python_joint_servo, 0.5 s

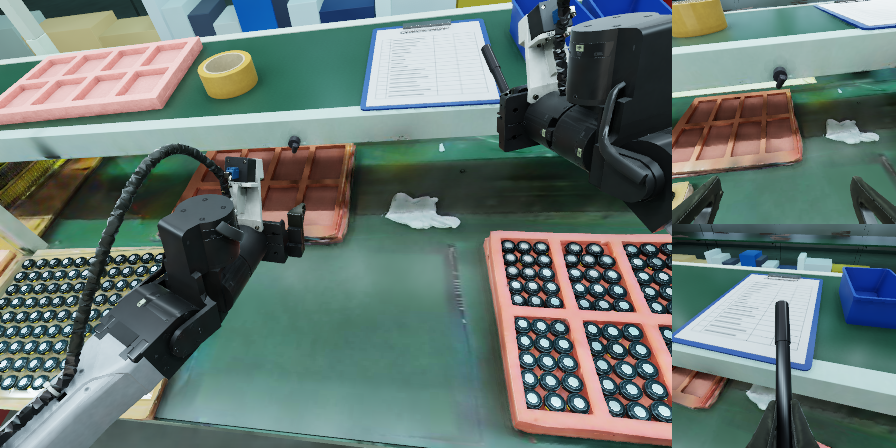R joints 24 94 105 -29 10 1, 462 -129 414, 92 23 -31, 26 -97 3, 12. L joints -25 63 58 -13 -20 -3, 360 210 318, 95 -5 -30, -8 -99 -7, 93. Camera -1 5 708, 63 19 -75, 12 -98 -15
right.servo_j([0.426, 1.644, 1.839, -0.514, 0.173, 0.026])
right.gripper.move(0.012)
left.servo_j([-0.429, 1.101, 1.005, -0.229, -0.352, -0.047])
left.gripper.move(0.093)

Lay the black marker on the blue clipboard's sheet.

right.servo_j([0.412, 1.978, 2.265, -0.505, 0.193, 0.045])
right.gripper.move(0.010)
left.servo_j([-0.426, 1.052, 1.009, -0.162, -0.335, -0.065])
